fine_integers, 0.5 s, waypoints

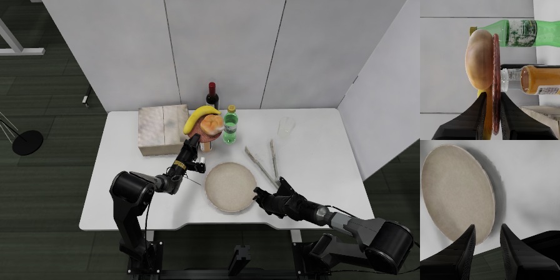R 183 -119 95, 36 36 -86, -54 -67 -51, 29. L 402 122 196, 91 -41 -3, -2 2 -100, 15. Camera -133 43 1054, 52 3 -85, 2 -100 -2
18328,-11921,9466,-24801,8945,-3071,2863,40153,12183,19570,-9877,15438,-14898,1511

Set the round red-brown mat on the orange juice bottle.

17589,-11450,8240,-24447,9656,-2686,2842,40171,12172,19079,-9943,15542,-14826,1440
